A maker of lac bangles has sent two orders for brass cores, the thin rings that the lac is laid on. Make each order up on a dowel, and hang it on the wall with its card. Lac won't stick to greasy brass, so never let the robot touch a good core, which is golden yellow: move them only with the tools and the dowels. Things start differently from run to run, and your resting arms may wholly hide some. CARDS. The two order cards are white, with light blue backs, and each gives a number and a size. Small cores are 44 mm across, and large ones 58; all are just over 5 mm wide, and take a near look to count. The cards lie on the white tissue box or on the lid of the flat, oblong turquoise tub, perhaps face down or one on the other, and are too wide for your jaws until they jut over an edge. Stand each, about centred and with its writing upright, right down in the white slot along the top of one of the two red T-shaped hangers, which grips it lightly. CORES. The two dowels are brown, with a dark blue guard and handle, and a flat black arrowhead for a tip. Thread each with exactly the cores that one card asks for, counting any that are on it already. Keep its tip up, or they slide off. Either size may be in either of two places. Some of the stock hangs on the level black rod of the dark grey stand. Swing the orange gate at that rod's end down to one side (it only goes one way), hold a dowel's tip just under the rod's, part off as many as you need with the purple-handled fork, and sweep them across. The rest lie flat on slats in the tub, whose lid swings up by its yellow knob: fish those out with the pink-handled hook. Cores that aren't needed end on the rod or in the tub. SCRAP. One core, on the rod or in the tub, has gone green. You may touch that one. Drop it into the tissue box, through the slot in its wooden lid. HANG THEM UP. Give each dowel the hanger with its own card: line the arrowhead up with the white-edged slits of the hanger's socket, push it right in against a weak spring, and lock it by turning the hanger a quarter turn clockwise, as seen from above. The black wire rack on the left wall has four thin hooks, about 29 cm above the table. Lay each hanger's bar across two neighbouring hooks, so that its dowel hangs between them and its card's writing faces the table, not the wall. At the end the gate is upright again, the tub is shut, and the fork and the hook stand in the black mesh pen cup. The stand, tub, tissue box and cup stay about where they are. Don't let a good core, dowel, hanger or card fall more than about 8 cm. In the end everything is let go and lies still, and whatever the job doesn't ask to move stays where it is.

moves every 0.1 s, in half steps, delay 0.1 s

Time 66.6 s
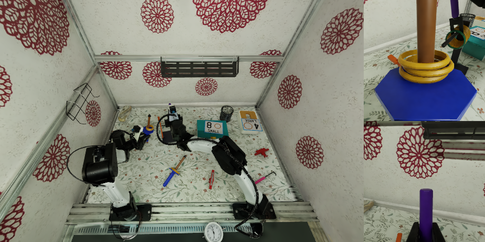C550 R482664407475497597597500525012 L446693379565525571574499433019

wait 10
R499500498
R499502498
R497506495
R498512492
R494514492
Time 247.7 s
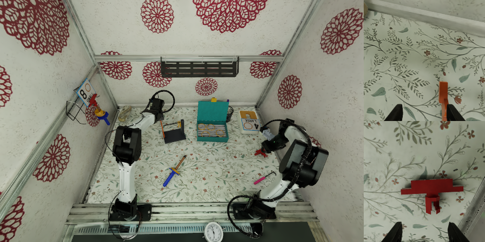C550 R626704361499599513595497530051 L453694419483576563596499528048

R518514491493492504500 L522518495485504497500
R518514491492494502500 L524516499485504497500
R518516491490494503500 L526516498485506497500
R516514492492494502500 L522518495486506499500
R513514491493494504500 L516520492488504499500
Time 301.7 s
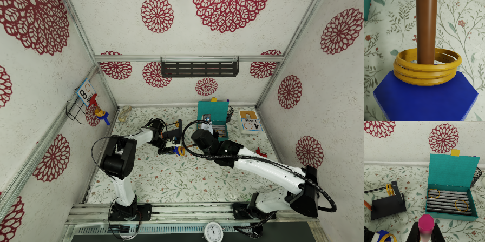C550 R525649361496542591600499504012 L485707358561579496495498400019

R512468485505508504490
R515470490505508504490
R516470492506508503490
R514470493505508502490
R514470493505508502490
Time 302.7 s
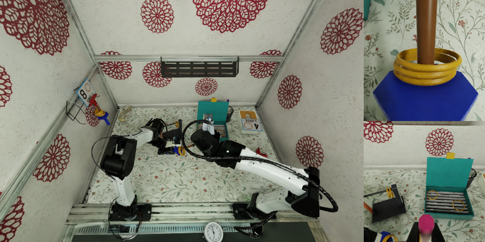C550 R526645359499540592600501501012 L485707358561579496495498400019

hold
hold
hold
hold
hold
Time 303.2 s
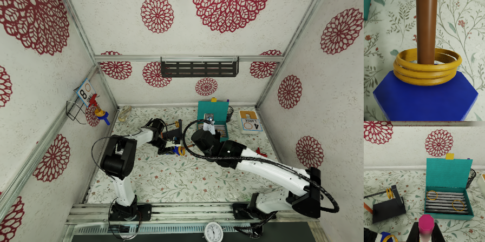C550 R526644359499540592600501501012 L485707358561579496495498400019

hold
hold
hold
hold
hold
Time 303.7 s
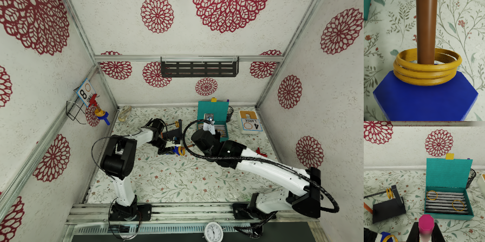C550 R526644359499540592600501501012 L485707358561579496495498400019

hold
hold
hold
hold
hold
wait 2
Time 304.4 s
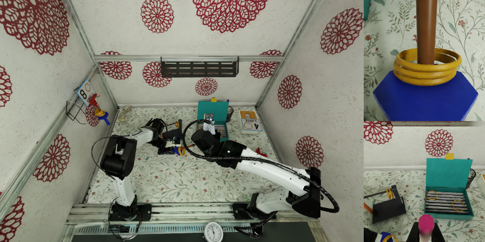C550 R526644359499540592600501501012 L485707358561579496495498400019

hold
hold
hold
hold
hold
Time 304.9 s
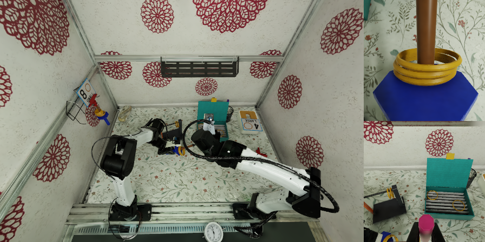C550 R526644359499540592600502501012 L485707358561579496495498400019

hold
hold
hold
hold
hold
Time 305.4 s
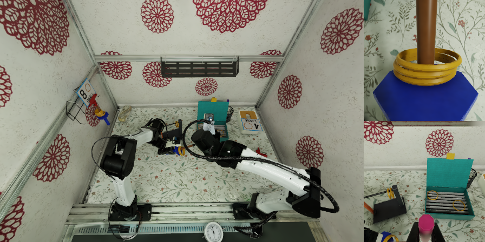C550 R526644359498540592600502501012 L485707358561579496495498400019

hold
hold
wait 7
R496506500
R488510499
R473518501
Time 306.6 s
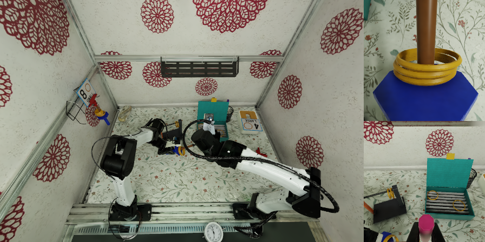C550 R526644359498540592600502501012 L485707358561579496495498400019

R460526501
R453528500
R454520499
R462508497505506504490
R466500495508508507490
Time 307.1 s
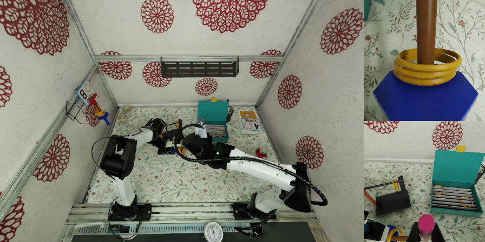C550 R518652358497543590600498504012 L485707358561579496495498400019

R469500493508508507490
R474506493507508505490
R482512496506508503490
R487514498506508503490
R493520499506508503490
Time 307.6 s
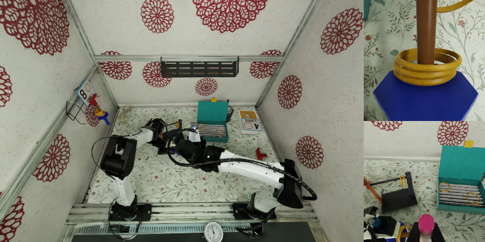C550 R512656356497542591600499504012 L485707358561579496495498400019

R497530499506506503490
R504542500504506500490
R507544501504506500490
R504528503504506500490
R504522503505506502490
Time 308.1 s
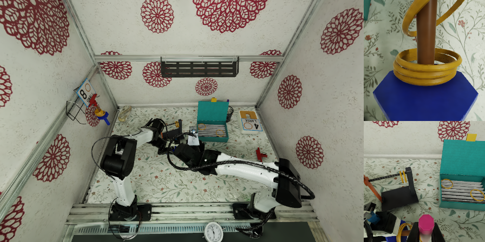C550 R511663356497542591600501503012 L485707358561579496495498400019

R504520503504506500490
R507524501504504498490
R509524500504504498490
R507518501504504498490
R507514501504504498490
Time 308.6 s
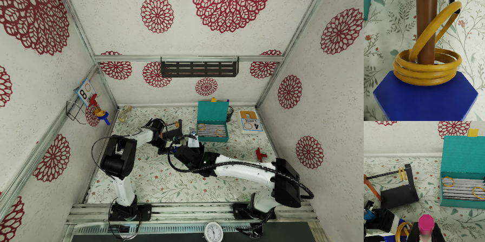C550 R511666356497541591600502502012 L485707358561579496495498400019

R507514501504504498490
R509516500503504496490
R509514500503504496490
R507508501503504496490
R507506501503504496490
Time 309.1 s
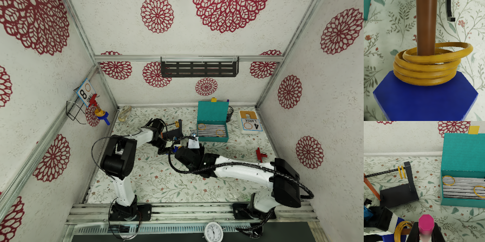C550 R512668356497541591600503502012 L485707358561579496495498400019

R507504501503504496490
R507506501502504495490
R507506501502504495490
R504506500
R504504498
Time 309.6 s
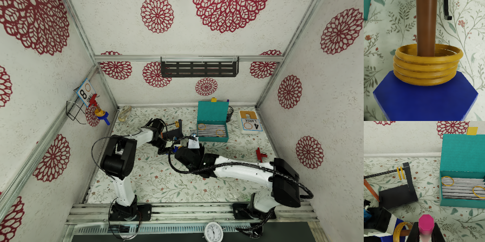C550 R512668356498540592600502501012 L485707358561579496495498400019

R504502498
hold
hold
hold
hold
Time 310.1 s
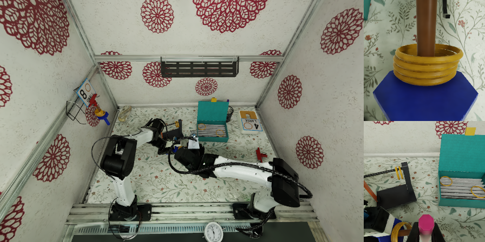C550 R512669356499540592600501501012 L485707358561579496495498400019

hold
hold
R505498497
R512498493
R527494486
R541484479
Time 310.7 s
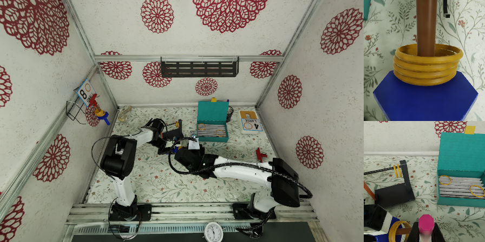C550 R513670355500541591600499500012 L485707358561579496495498400019

R551460473503500505490
R557442470504500507490
R554438474504500507490
R550446476
R536468483
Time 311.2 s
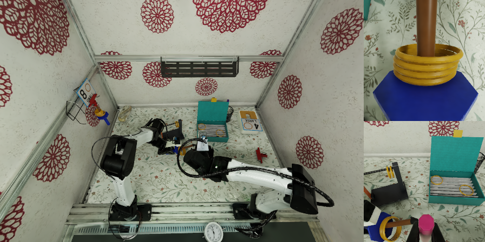C550 R523664351499540592600501501012 L485707358561579496495498400019

R521484489
R524478499490502503490 L485490497503496501490
R531462508482504509490 L469478496505494502490
R543450530482504516490 L447462494507492501490
R553446549484502525490 L431444493510490502490
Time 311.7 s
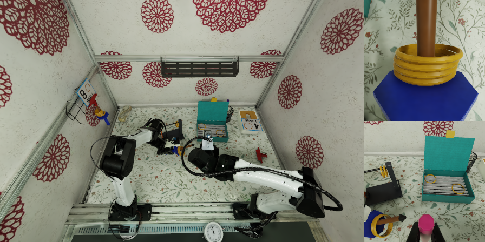C550 R529659351502544590600501497012 L481706358561579498498498400019

R557460556484496522490 L426436492513490502490
R532474540488490515490 L445452486509494504490
R520476542493484513490 L447458481506496503490
R516472552499484514490 L441460479505496504490
R527466565502484517490 L428452479505494506490
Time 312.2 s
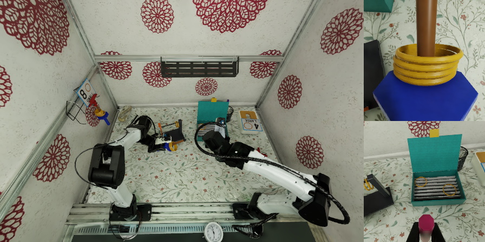C550 R540657361503551586599508492012 L471696358560579507505505400019

R519466553506486515490 L441456483507494505490
R514468552507482514490 L446452483509496504490
R515470558509480513490 L443446487509496504490
R526472570511482512490 L431438489511494503490
R516474557512482510490 L444444493511496503490
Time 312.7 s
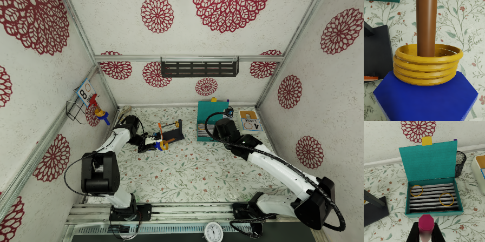C550 R550655373500552585599514491012 L458689355558580513512507401019

R508478559513480507490 L450444490511496503490
R509482565513480507490 L450446486508498503490
R523482578513482507490 L441440486509496504490
R516478564513484507490 L451448489510496502490
R509470565517482507490 L473458487508500503490
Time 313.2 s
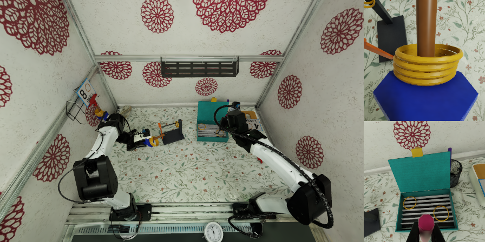C550 R559657384498551586598516492012 L445680355556580521518513403019

R510460570522480507490 L488470486
R521458584523482506490 L489472488504502500490
R517452570523484506490 L487474493
R511446573525482505490 L493478495
R513442577527482504490 L500480496
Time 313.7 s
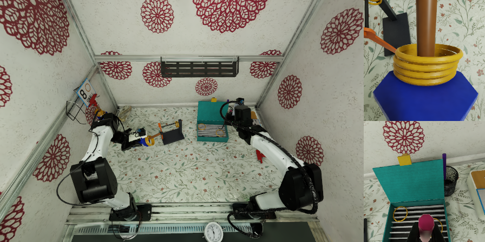C550 R567660395496550586598517494012 L441677354555581522519514403019

R524444589529484503490 L503482496
R518448572526486502490 L502482499
R517450570525484500490 L502482499
R519446574527484499490 L502488499
R531446588529484498490 L502494499
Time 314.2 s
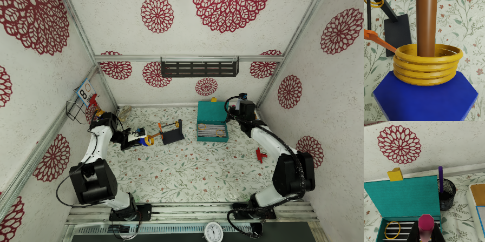C550 R574660408495546588598518497012 L441675354554581523518516403019

R522450572526486498490
R521454570526484498490
R521450575526484498490
R532448587528486497490
R526452570525488496490
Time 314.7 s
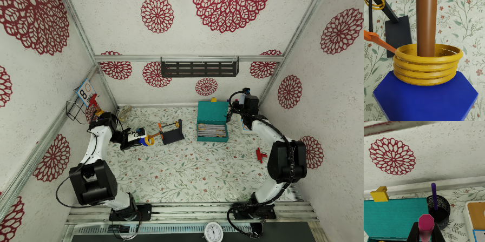C550 R582661421494542591598518499012 L442674353555580524518516403019

R518462560523486497490
R512464553523486497490
R513464554523486497490
R514466549522488495490
R512466544522488495490
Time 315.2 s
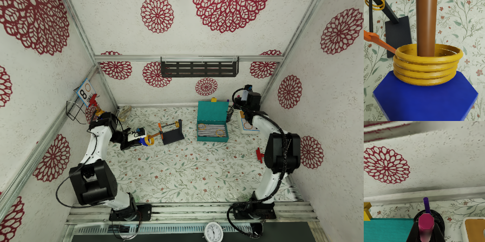C550 R587662430491538592598518502012 L442674353555580524518516403019

R510472536521492493490
R510478528520494494490
R509484525520494494490
R509488522517494493490
R508494520517496493490
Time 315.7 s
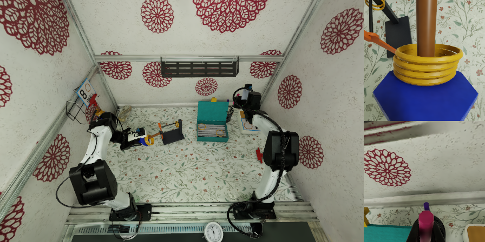C550 R587663433489536593598518505012 L442674353555580524518516403019

R509500518515496494490
R509500518515496494490
R508500516512496493490
R508500516511496494490
R509500513511496494490
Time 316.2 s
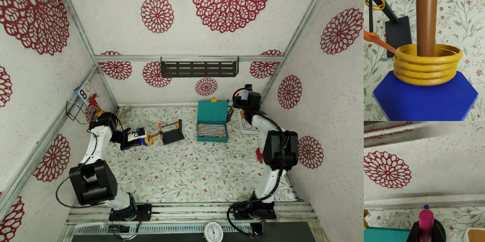C550 R587663434489534593598518505012 L442674353555580524518516403019

R509500513511496494490
R509500513511496494490
R508500511508498494490
R508498507506498495490
R505494504
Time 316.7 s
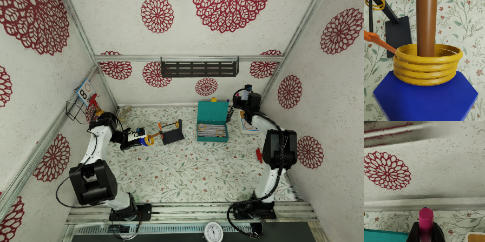C550 R588664435488531594598516507012 L442674353555580524518516403019

R497488499
R492482497
R491484496
R491486496
R491486496
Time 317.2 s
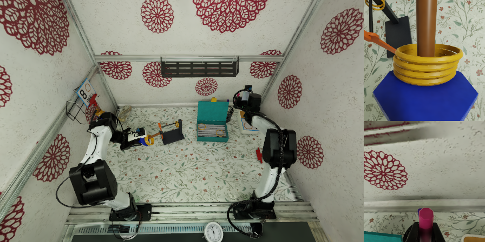C550 R589665436489530595599514507012 L442674353555580524518516403019

R495486496
R495486496
R498486496508502503490
R498486496513502502490
R500486496529504503490
R499480498543506504490
R498472501548508504490
R498462505546508505490
R498468510534506505490
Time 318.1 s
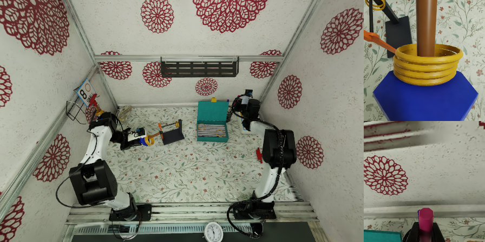C550 R589665434490516598599515507012 L442674353555580524518516403019

R500488509522504502490
R502522508508502503490
R501548506
R501582506
R502608508
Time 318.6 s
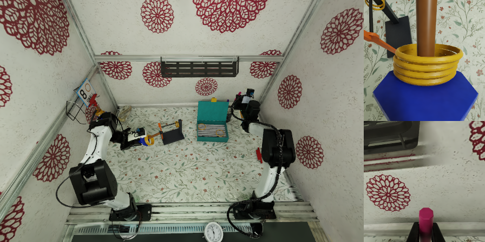C550 R589660435491502600599514508012 L442674353555580524518516403019

R501616506
R501608506
R500578504
R500556504
R499546503
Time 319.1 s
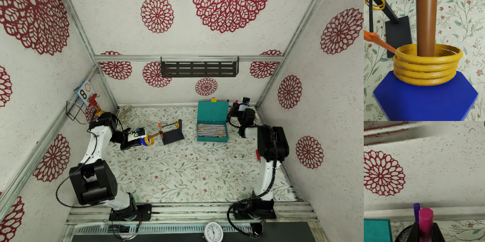C550 R589677435491506599599515508012 L442674353555580524518516403019

R498550501
R498554501
R498554501
R498550501
R498548501
